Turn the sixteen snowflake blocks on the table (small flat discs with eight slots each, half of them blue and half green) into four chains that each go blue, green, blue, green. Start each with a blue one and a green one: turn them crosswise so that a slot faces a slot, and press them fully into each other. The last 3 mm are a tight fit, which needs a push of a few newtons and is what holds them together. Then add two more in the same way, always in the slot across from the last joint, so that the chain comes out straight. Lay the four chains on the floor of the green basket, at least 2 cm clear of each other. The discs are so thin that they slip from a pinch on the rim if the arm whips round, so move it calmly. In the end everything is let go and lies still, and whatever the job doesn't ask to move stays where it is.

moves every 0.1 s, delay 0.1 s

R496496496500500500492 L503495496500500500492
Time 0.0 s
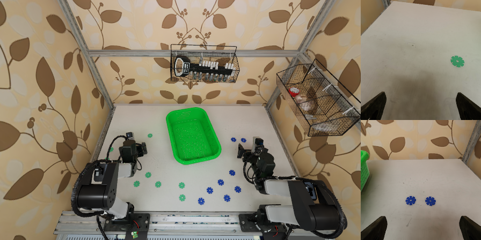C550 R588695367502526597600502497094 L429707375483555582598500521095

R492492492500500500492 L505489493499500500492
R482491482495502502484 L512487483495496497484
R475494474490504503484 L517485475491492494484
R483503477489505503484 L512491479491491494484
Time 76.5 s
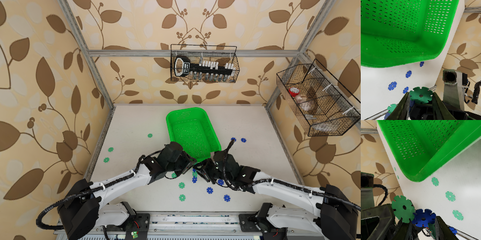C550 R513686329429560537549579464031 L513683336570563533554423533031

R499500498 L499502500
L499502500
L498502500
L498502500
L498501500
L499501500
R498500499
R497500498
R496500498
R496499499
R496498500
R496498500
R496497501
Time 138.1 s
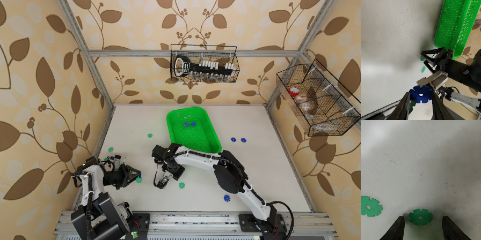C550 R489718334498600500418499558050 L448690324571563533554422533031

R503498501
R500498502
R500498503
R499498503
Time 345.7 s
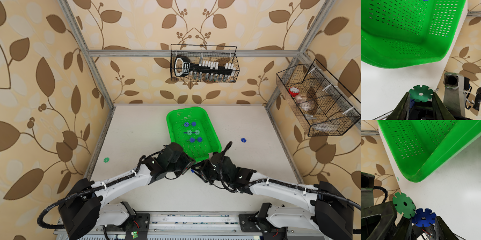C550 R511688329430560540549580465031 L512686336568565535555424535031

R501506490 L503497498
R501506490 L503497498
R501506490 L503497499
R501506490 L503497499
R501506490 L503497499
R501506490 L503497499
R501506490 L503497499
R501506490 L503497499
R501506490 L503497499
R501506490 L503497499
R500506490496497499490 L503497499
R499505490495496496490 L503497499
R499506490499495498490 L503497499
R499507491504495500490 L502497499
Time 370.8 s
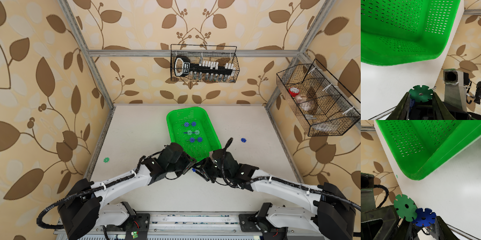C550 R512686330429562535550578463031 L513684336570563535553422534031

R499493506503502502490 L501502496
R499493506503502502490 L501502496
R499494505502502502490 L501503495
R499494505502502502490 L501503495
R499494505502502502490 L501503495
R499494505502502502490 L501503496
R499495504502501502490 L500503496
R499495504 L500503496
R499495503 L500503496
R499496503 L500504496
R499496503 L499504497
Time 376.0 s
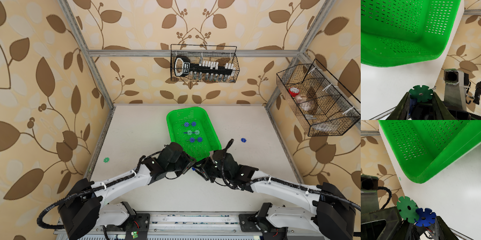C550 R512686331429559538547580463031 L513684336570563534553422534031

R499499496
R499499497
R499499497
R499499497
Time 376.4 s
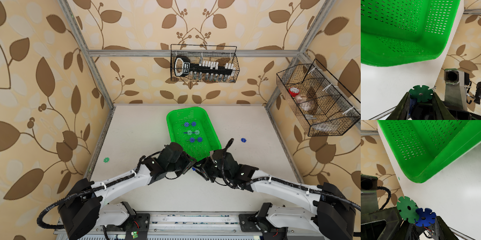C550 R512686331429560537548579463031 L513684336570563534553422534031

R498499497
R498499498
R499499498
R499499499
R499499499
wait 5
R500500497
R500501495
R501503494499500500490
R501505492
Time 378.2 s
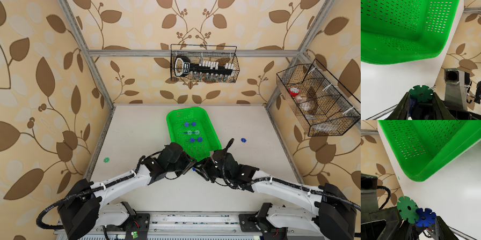C550 R512685330430561537549579463032 L513684336571562534553422534031

R501506494498500501509 L499501501
R502509498 L503499499
R503511499498502499500 L504498499
R504510501498503498500 L504497499502502498490
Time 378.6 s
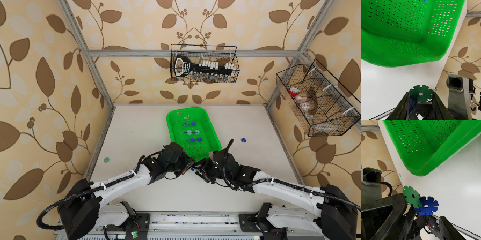C550 R511684328427559535548580464042 L512685336568565535554424536031

R504510501499502498500 L504496500502502498490
R504509501499502497500 L505495500502502498490
R506507498499502497500 L505494500502502498490
R509504496499502497500 L505493501502502498490
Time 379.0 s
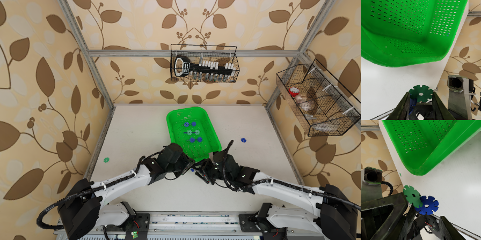C550 R511685328427558535547581464042 L512686336568565534555424536031

R514501492499501497508 L505493501502502498490
R519498488499501497508 L504493501502502498490
R529497492498501496505 L502495502
R537499499497501495500 L501496502
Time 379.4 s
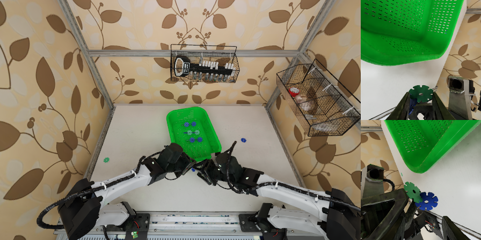C550 R513682326426556537545582465049 L513685335570564533554423534031

R545508509493503490500 L499498503
R547524510486503484500 L500492507502497498490
R544539503479500479500 L499486515505494496490
R544548498474499477500 L499483513506494496490
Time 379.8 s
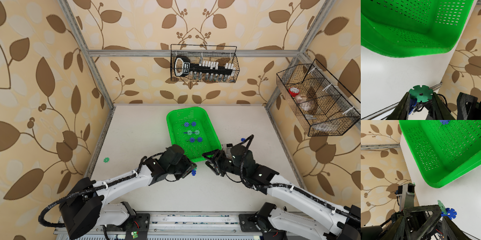C550 R524671337428549550537587467049 L513688332569567527558427535031

R545552495471499477500 L500481509506495496490
R545553494469500478500 L500480506505495496490
R533549483472497482500 L500482506505495496490
R531548481471497483500 L499486500504496497490
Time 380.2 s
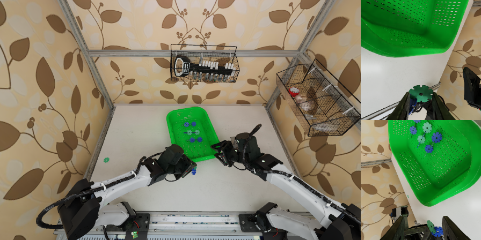C550 R536674348440560552543580457049 L513686332570566529557425534031

R534547483470498484500 L499490494503496498490
R539546490468501484500 L499492489502496498490
R532544482471500486500 L497495493502496499490
R529544478470499487500 L496502494501495499490
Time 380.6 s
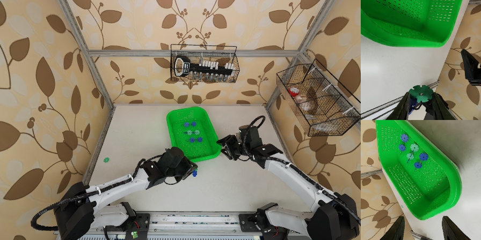C550 R545677357449570550547572448049 L514684328571564529556424532031

R531544479469500487500 L496508494502495499490
R537544487468503486500 L496512491502495499490
R530542479470501489500 L499503497503495498490
R529543476469501489500 L501497503504495496490
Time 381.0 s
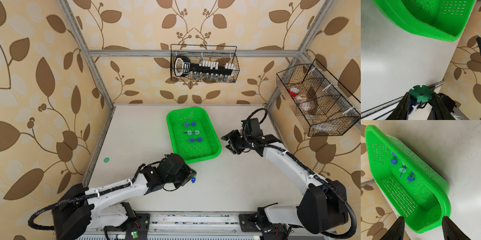C550 R553681364458577548549564440049 L512690323569567527559426534031

R531543477468502489500 L502496506504495495490
R536544484466505488500 L501500503504495495490
R529541475468503490500 L501499503504495496490
R527542472468503490500 L502493506504496496490
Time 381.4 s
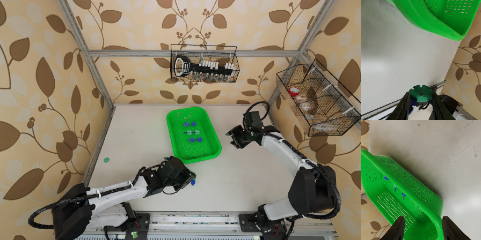C550 R563685374469584544549554431049 L512694321568567528558426534031

R528542472467503490500 L503488509504495495490
R534543479466505490500 L503487510504496496490
R527542471467504492500 L502488509504496496490
R526542467466504492500 L502489509504496496490
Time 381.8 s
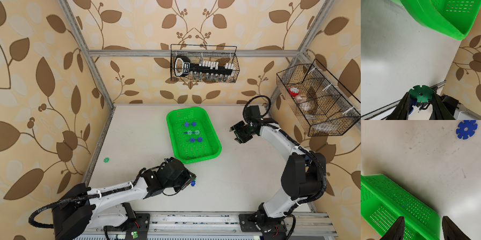C550 R570689381477589540548546425049 L512694321569567529558426534031

R526542468466504492500 L502490508503496496490
R530543475465506491500 L501493506502497497490
R525542467467505493500 L500497503
R524543463465505493500 L500499501
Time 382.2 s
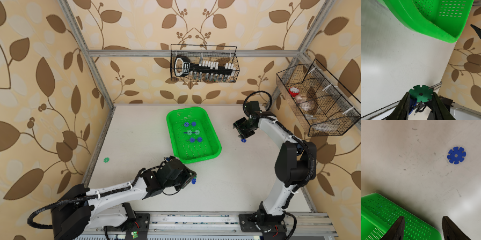C550 R578694389486593535545537419049 L513691323570563533554423533031

R524543463465505493500
R529545471464507493500
R523543462465506495500
R519543456466505496500
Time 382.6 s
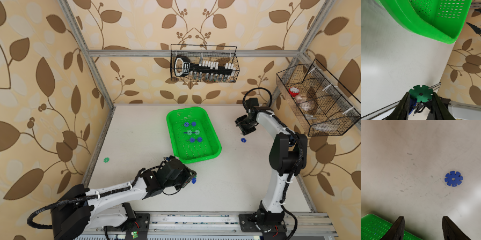C550 R586699397496595530542529414049 L513691323570563533554422533031

R515540453468503498500
R514538457469503499500
R514539457470503500500
R510538452469502500500
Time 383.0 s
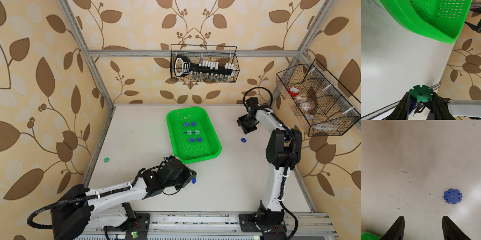C550 R591705401501597526539523411049 L513691323570563533554422533031

R505536449470501501500
R502533448471500502500
R501533448472499503500
R502533448472499503500
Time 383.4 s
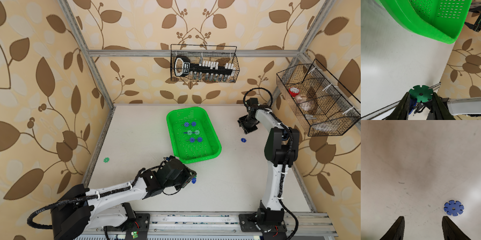C550 R594708403502597523538521410049 L513691323570563533554422533031

R501534450473499503500
R500534451473499503500
R498531451474499503500
R497528450474499503500
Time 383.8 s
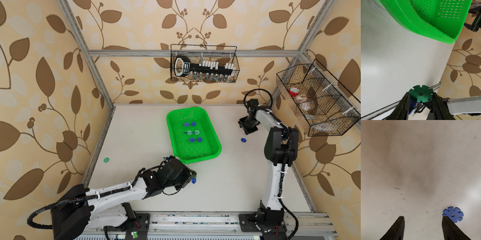C550 R595711403503598522538519409049 L513691323570563533554422533031

R497526449474499503500
R497526448474499503500
R497526448474499503500
R497526448474499503500
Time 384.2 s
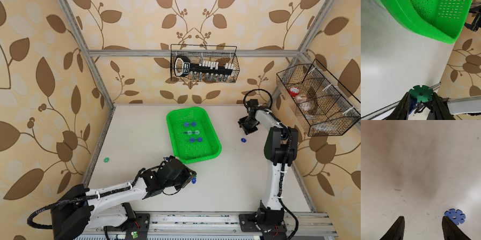C550 R595712404503597522538520409049 L513691323570563533554423534031

R497524448474499503500
R496518450476500503500
R495510455479500503500
R495504461482500502500
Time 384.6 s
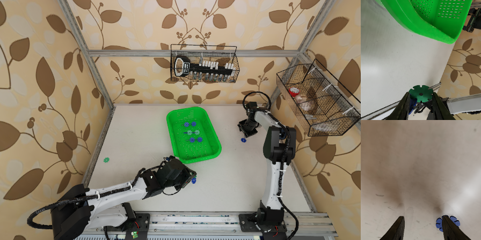C550 R596717400502599514538512408049 L513691323570563533554423534031

R495503465485500502500
R496503470487500502500
R497502475489500502500
R498500480491500501500
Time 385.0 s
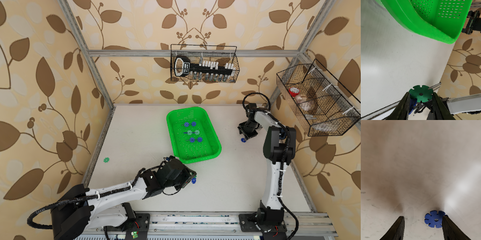C550 R595718395501600507538506408049 L513691323570563533554423534031

R499500485493500500500
R499499490496500500500
R500499495
R500499498
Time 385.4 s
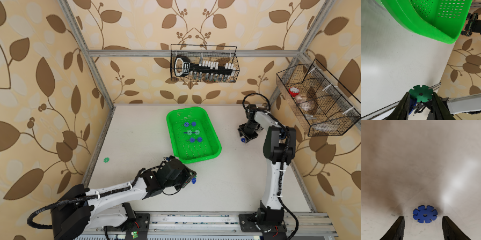C550 R595718391500600501538501407049 L513691323570563533554423534031

hold
hold
hold
R500498502
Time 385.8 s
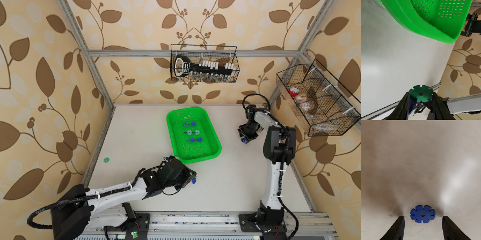C550 R595718390500600500538500407049 L512691323570563533554423534031

R500498502
R500498502
R500498502
R500498502
R500498502
R500499502
R501500501
R501501501
R500502500
R500502501
R500503501
R501502501
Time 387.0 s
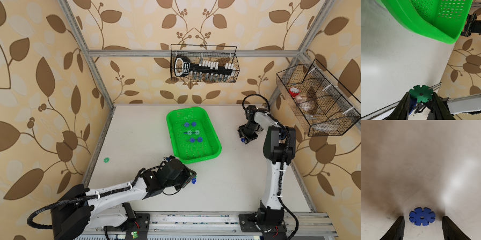C550 R595719390500600500538500407049 L512691323570563533554423534031

R500503501
R500503501
R500503501
R501503501
R501503500
R500503500
R500503500
R500503500
R500503500
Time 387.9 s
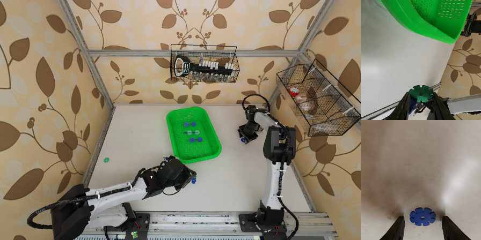C550 R595719390500600500538500407049 L512691323570563533554423534031

R500503500
R500503500
R501503500
R501503500
R500503500
R500503500
R500503500
R500503500
R500503500
R501503500
R501503500
R500499500
R500496500
R501496500
R502496501
R501498501
R501500501
R501501501
R501503501
R501503501
R501503501
R501503501
R501503501
R501503501
R501502501
R501502501
R501502501
R501502501
R501502501
R501502500
R501502501
R501502500
R501502500
R501502500
R501502500500500500492
R501502501500500500492
R501502501500500500484
R500502500500500500484
R499502500500500500484
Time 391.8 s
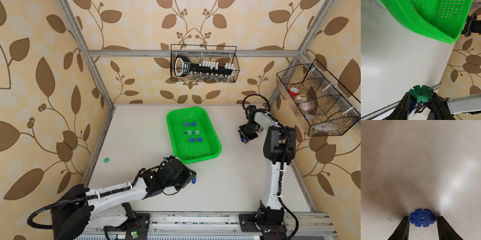C550 R595719391501600500538500407034 L512691323570563533554423534031

R499502500500500501488
R499502500500500501492
R499502500499500501492
R499502500499500501492
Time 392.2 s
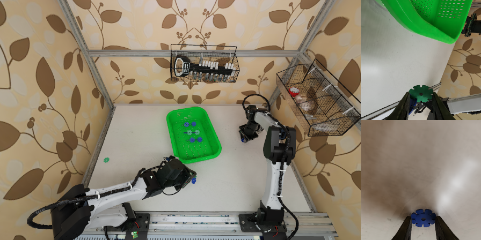C550 R595719391501600500538500407031 L512691323570563533554423534031

R499502500
R498499499
R498496498
R498492498
R499490498
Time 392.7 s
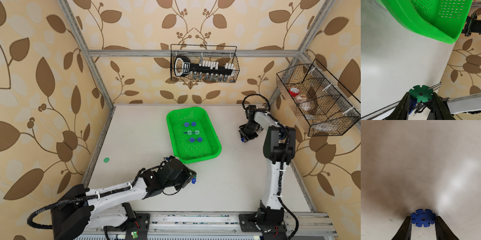C550 R595719391501600500538500407031 L512691323570563533554423534031

R497482496
R495473493
R488462486502498503490
R482451480505496505490
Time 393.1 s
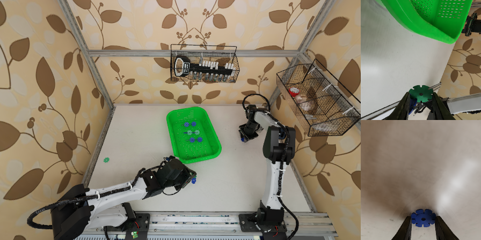C550 R595719391501600500538500407031 L512691323570563533554423534031

R483452481505497505490
R477444482509495507490
R471444482512493509490
R465447475512491510490
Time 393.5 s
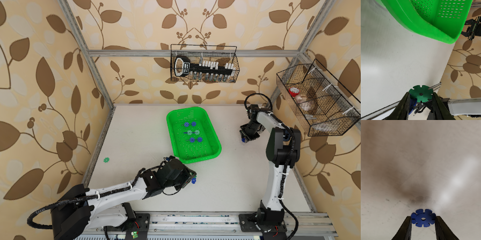C550 R593713386497600502540503408031 L512691323570563533554423534031

R461447476514490511490
R459447479515490512490
R458450478515490512490
R457453477515490513490
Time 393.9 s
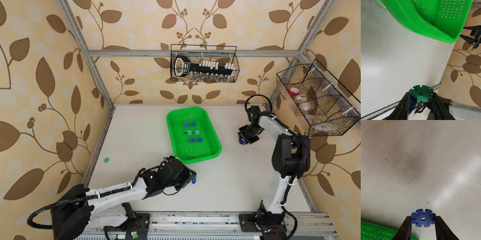C550 R584704378488599510546514412031 L512691323570563533554423534031

R456456476515490513490
R455457476516490513490
R454458477516490513490
R453459477516490514490
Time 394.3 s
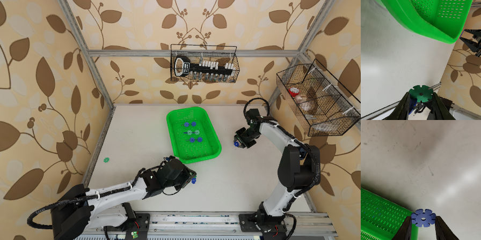C550 R573697370477596518552528419031 L512691323570563533554423534031

R454460478516491514490
R453463478516491514490
R453464478515491515490
R452464478515491515490
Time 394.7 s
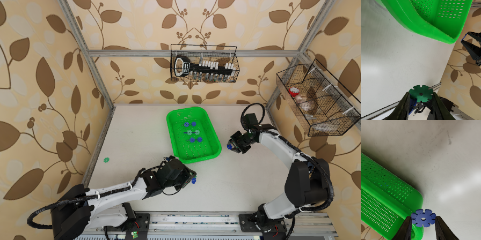C550 R560692362466591525556541428031 L512691323570563533554423534031

R453465479515492515490
R452466478516492516490
R452467479516492516490
R452467480516492516490
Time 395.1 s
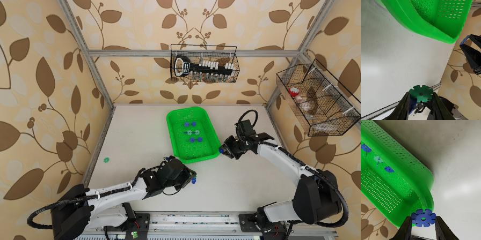C550 R547689355455584530558553438031 L512691323570563533554423534031

R452467481516492517490
R452467481516492517490
R453468481516493517490
R452468482516493517490
